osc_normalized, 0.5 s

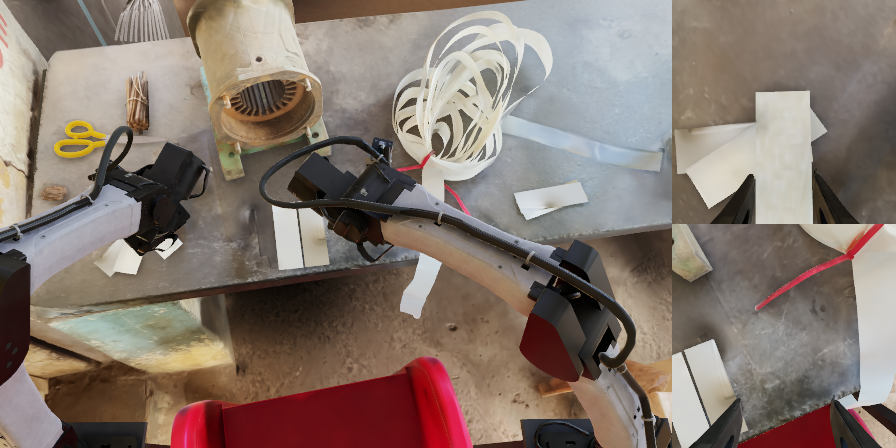R 363 -51 101, 47 -15 -87, -27 -96 2, 59. L 368 323 41, 30 38 -88, 72 -69 -5, 40. Camera -1 8 866, 41 -1 -91, -1 -100 0

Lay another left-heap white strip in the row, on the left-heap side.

[0.124, -0.769, -0.024, -0.006, 0.019, -0.677, -0.30, -0.077, -0.506, 0.016, 0.032, 0.046, -0.499, 0.23]
